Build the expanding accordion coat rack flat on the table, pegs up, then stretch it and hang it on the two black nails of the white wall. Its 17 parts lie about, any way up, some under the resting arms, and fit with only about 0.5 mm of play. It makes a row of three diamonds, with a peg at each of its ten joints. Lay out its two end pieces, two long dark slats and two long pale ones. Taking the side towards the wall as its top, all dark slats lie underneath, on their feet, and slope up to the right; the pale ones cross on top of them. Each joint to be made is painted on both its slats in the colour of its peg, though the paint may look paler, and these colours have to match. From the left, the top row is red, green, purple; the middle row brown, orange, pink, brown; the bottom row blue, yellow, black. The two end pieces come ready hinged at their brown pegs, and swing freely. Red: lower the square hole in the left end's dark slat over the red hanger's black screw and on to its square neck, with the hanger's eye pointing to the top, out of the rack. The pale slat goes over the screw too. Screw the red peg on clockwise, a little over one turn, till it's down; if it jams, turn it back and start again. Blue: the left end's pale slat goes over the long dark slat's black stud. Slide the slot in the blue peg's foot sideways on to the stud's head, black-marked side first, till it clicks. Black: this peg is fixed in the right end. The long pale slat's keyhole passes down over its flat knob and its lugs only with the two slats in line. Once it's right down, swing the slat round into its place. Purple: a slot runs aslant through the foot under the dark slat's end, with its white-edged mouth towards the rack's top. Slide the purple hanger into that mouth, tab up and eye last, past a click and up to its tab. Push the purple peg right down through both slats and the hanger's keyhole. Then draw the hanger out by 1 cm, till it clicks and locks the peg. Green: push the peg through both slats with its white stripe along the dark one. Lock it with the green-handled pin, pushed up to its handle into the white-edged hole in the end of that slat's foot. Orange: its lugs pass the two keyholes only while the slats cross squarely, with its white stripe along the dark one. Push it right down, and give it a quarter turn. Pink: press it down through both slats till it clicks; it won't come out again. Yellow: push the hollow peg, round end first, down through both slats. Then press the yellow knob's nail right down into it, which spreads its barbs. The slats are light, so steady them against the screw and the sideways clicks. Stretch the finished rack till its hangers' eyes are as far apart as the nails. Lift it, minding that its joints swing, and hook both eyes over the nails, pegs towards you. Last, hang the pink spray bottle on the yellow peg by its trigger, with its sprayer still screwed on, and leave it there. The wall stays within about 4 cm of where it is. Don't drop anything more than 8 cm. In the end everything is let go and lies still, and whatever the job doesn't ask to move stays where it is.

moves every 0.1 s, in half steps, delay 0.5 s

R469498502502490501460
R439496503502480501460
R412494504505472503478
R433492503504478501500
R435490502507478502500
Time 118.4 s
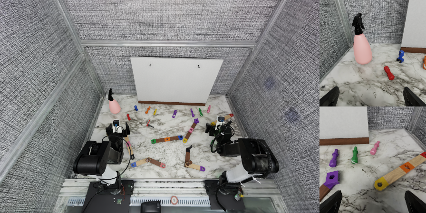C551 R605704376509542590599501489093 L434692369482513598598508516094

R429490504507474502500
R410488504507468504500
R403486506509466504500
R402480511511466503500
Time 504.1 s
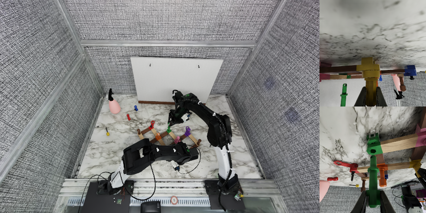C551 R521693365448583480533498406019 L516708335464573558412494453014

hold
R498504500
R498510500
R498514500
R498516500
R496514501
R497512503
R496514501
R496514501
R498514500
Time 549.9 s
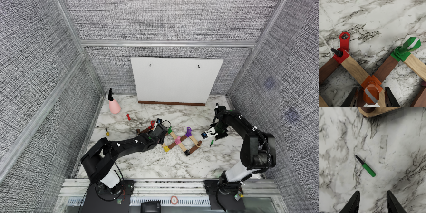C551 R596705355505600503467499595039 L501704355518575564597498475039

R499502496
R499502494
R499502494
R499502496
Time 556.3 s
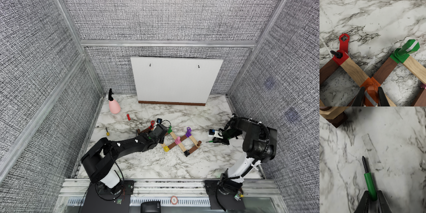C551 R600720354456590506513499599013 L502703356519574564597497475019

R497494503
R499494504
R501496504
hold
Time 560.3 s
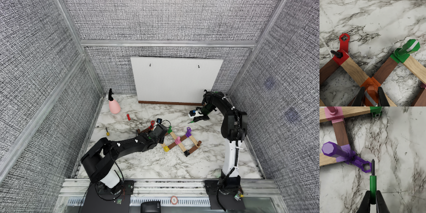C551 R562703386455589489465494594009 L502703356519574564597497475019

R439542487493480498493
R458536490495486497493
R472536487493492496493
R481536488493498496493
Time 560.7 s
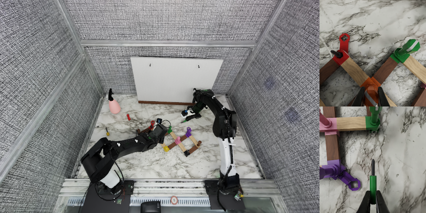C551 R549703387457589484453493588009 L502703356519574564597497475019

R483542490491500496493
R485548491491500496493
R485548489489500497493
R487546489491500496493
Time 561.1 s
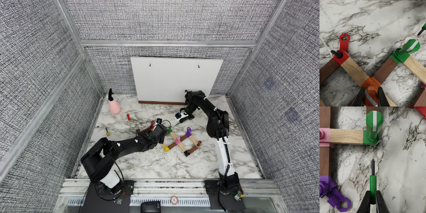C551 R540707384459589479445494583009 L502703356519574564597497475019

R491544490493502496493
R492542492493502498493
R492540494
R493532498
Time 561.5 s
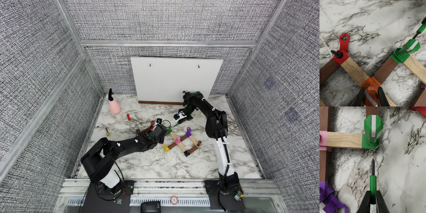C551 R538710384459589478444495583009 L502703356519574564597497475019

R495526497
R495520497
R495518497
R497518495
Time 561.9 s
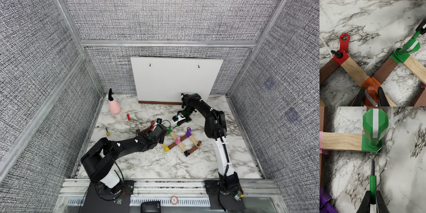C551 R537714383460589477445497583009 L502703356519574564597497475019

R497518495
R497518495
R497516495
R497510497
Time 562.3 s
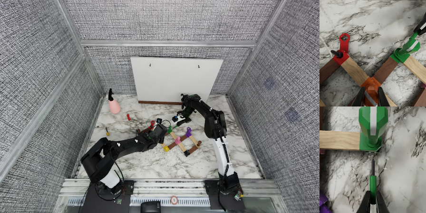C551 R537715383460589477445497583009 L502703356519574564597497475019

hold
hold
hold
R498502499
R495508497
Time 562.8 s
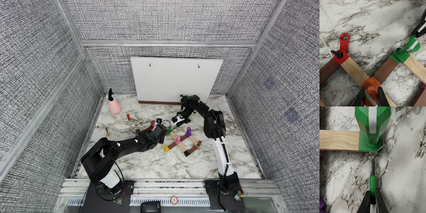C551 R536717382461589475445499584009 L502703356519574564597497475019

R493508496
R490506494
R491502498
R496500499
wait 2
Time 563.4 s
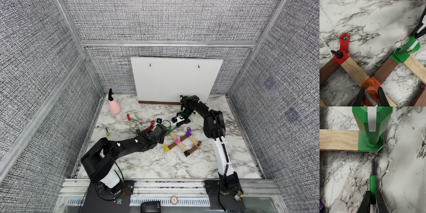C551 R536719382461589475445499584009 L502703356519574564597497475019

hold
hold
R498498499
R495498497
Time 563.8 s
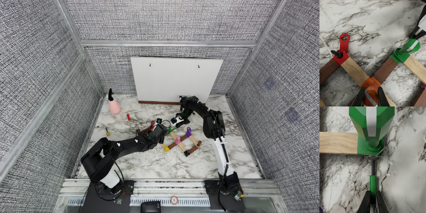C551 R535719381460588475445499584009 L502703356519574564597497475019

R495498497
R493498496
R490498492
R487498491
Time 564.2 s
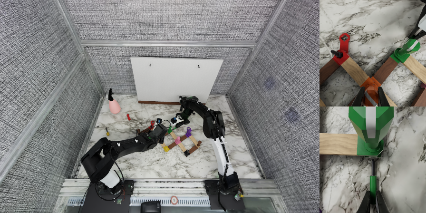C551 R535719381459588474445499584009 L502703356519574564597497475019

R487498491
R485498491
R487498491
R485498491
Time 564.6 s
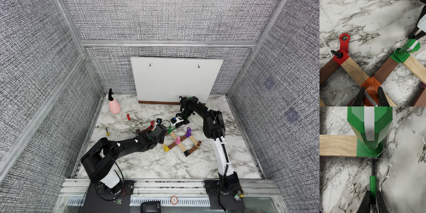C551 R534719381459588475446499584009 L502703356519574564597497475019

R490498494
R495498497
hold
hold
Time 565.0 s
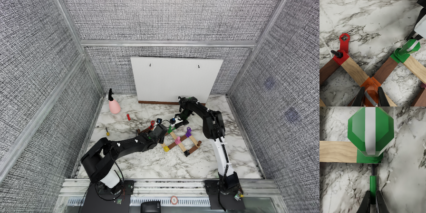C551 R532719380459588474446499584009 L502703356519574564597497475019

hold
hold
R495498497
R493498496
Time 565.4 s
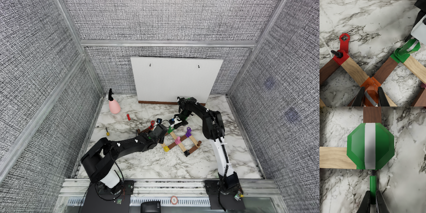C551 R531719379459588474446499584009 L502703356519574564597497475019

R493498496
R493498496
R495498495
R493498496
R495498497
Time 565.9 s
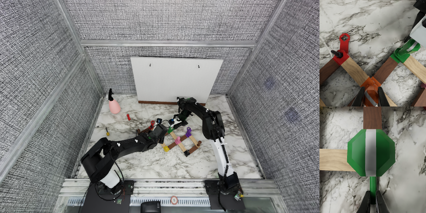C551 R530719378460588475445499584009 L502703356519574564597497475019

R495498497
R495498497
R495498497
R495498497
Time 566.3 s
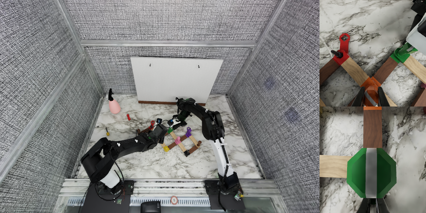C551 R529719377460588475445499584009 L502703356519574564597497475019

R495498497
R495498497
R495498497
R495498497
R495498497
R495498497
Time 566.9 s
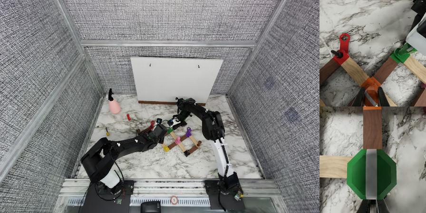C551 R529719377460588475446499584009 L502703356519574564597497475019

R496498499
R495498497
R496498499499498502528 L502500500502500500526
R496498499499498502528 L502500500502500500526
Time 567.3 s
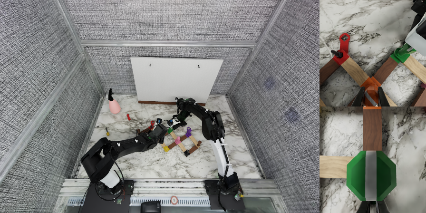C551 R529719377461589476446499584009 L502703356519574564597497475019

R498498500499500502521 L503498503504500499517
R513498509 L509486512507500494500
R518498514 L510484514507500494500
R518500514 L511484512507500494500
R512500507 L511486510507500494500
L508488508505500497500
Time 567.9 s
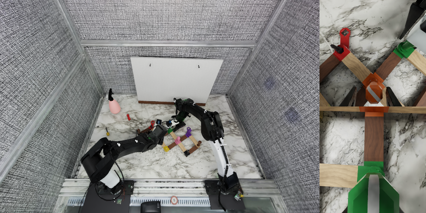C551 R525719375462589474442499582035 L500706354517577562597499475044

L504490507
R510476506 L500468494
R522452515 L500444484
R533428523 L491414471
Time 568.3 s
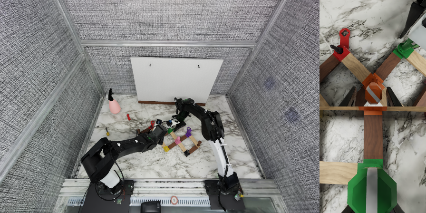C551 R528719377461588475445499584035 L501705355518576563597498475044

R542420520500500498500 L483390465
R540444504499506494500 L447410472504488499500
R531468492498512490500 L418444478501480504500
R524480488499516490500 L399474483500474506500
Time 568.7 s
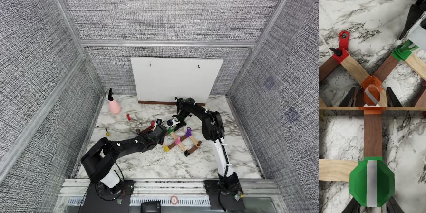C551 R528715378460588476445498583035 L501704355518576563597498475044

R516466498505522488500 L388504491498470509500
R511452510512526489500 L385522496500468508500
R508452515514530488500 L388528500500468506500
R507466511510524489500 L421518499501476504500
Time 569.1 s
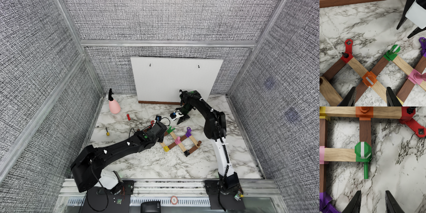C551 R532705383458588479447494585035 L500689352522572566596494474044

R507472513510526489500 L427510504504478501500
R510474514510530489500 L424512509506476500500
R510468514509532487500 L405518510508472500500
R508466515512526491500 L432510507506480500500
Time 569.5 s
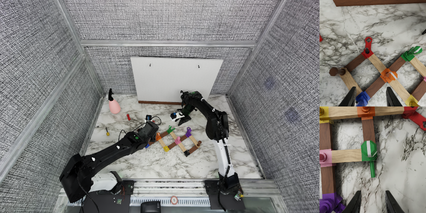C551 R535703381460590482457499590035 L484689351510573568599497489044

R504464515513526493500 L436506508509482502500
R505466511513528493500 L431506512511480501500
R502466510512532491500 L412514512509476502500
R501468512513524493500 L434508509507482502500
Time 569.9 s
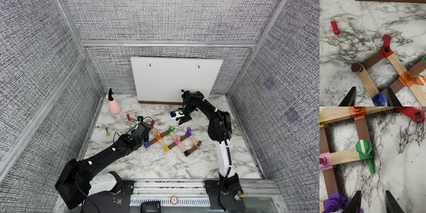C551 R537702382462591486469502595035 L472692352501572569600497502044

R502468510508524492500 L438506510509484502500
R506472507501526489500 L435508511509482502500
R511474501499530488500 L416516509509478502500
R509472502501522489500 L442510507507484502500
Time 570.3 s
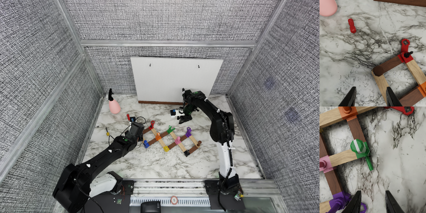C551 R538700382463593491481502598035 L460695354493571570599497514044

R508470500499522490500 L445508510509486502500
R510468498497524488500 L439510513509486502500
R510466498497528486500 L419520513509480502500
R508472498499520488500 L444518508504486501500
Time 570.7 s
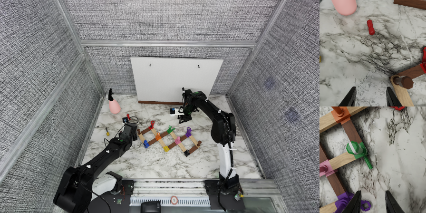C551 R539699382466594493493505600035 L449698355483569570597498526044

R509478496497522486500 L449516509504488501500
R511480495497524486500 L441514513507486502500
R513480495494528485500 L421522512507480502500
R510484498497520486500 L444518508504486501500
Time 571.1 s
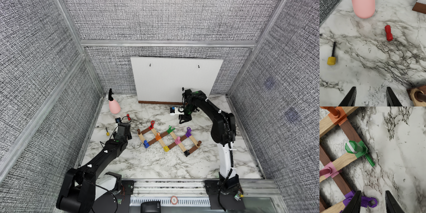C551 R540698381469595492504510599035 L438700357474566570593498536044

R510482498498522486500 L447514511507488502500
R512486497496524485500 L440512515509486502500
R515492492494528483500 L421520512507480502500
R512490497497522486500 L442516509505486503500
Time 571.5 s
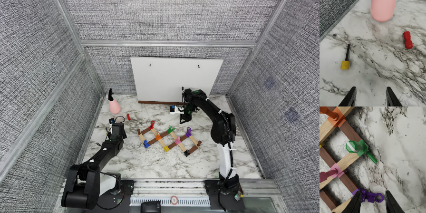C551 R542697379472596489516515598035 L427704358466565568589499546044

R513492495496526485500 L475502508507496502500
R515490492493532481500 L496494509507502502500
R518490489492540477500 L501496504
R520488489492544475500
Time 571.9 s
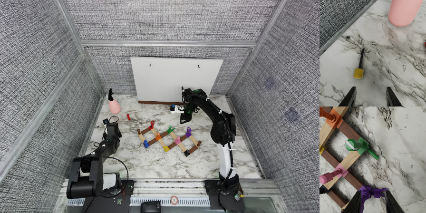C551 R543696378475596488525518595035 L418706359459564566584499554044

R524490488495548474500 L503504497
R524488488498550476500 L503506497
R525488485502550477500 L503504497
R525482485507550478500
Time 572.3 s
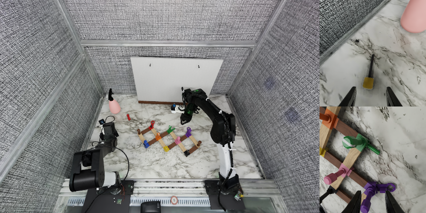C551 R546696376479597485539522589035 L413707360455562565582498558044

R524478490511552479500
R521476495515552480500
R522480496515552480500
R522484498515552480500
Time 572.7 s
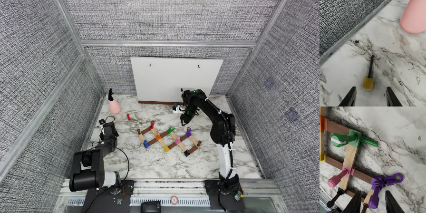C551 R549697372487597480563523574035 L413707360455561565582498557044

R522484498518554481500
R522484498518554481500
R517482504519538487500
R515480509520536489500
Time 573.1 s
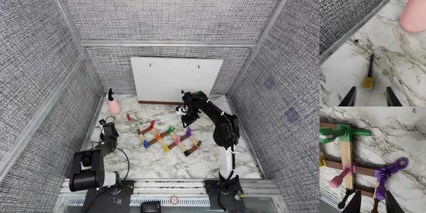C551 R553696367492598482581517557035 L413708360456561565582498557044

R517484508520534489500
R516484504517534487500
R516484504517534487500
R516482504519536487500
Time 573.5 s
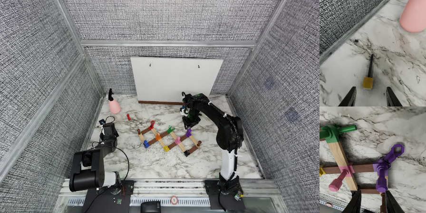C551 R556696364496599485593509536035 L413708360456561565582498557044

R517484504520534489500
R514482507518526491500
R509482512517516494500
R506484515517508494500
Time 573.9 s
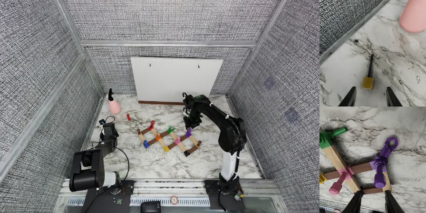C551 R558696362498599487598505521035 L413708360456561565582498557044

R506486515515504494500
R507484513515502494500
R507484513513502495500
R505486511512500497500
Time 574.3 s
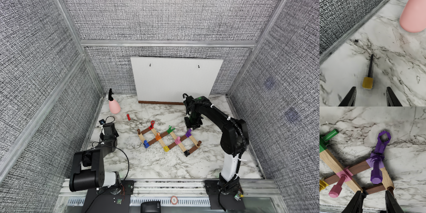C551 R559695360499599488600502508035 L413708360456561565582498557044

R504490507510500498500
R501496506
hold
hold
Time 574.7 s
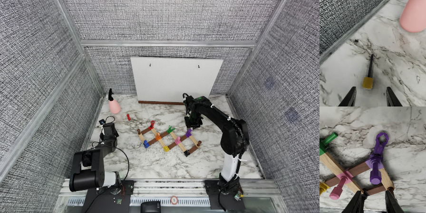C551 R559695361501600491600500506035 L413708360456561565582498557044

hold
hold
hold
L492518500500512500494
